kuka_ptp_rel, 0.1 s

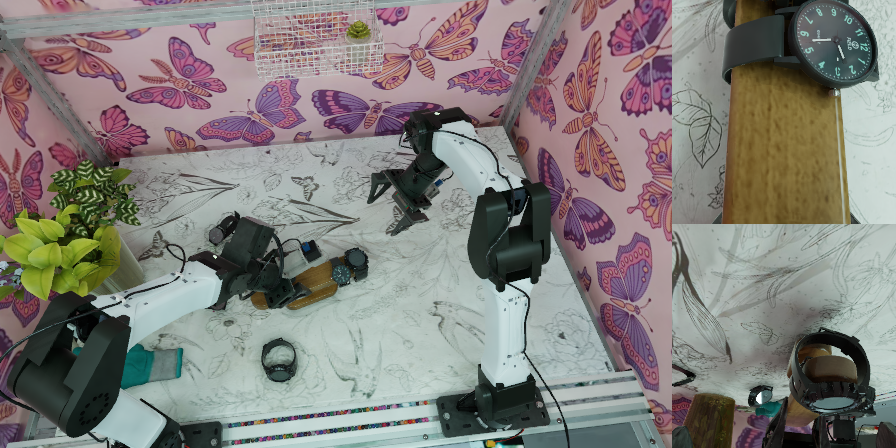R joints 8 124 111 -83 -34 70, 384 -153 138, -16 54 -83, -90 -42 -10, 89. L joints -35 94 51 -16 23 32, 276 35 76, 17 -60 -78, -96 -29 1, 49. Camera -87 -17 865, 54 -4 -84, -10 -99 -2

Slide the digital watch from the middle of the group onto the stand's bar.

R: PTP_REL {A1 -0.15, A2 0.02, A3 0.10, A4 -0.02, A5 -0.13, A6 -0.10}
R: GRIP(89.5)
L: PTP_REL {A1 -0.29, A2 1.70, A3 2.23, A4 -2.58, A5 1.71, A6 3.73}
L: GRIP(44.5)
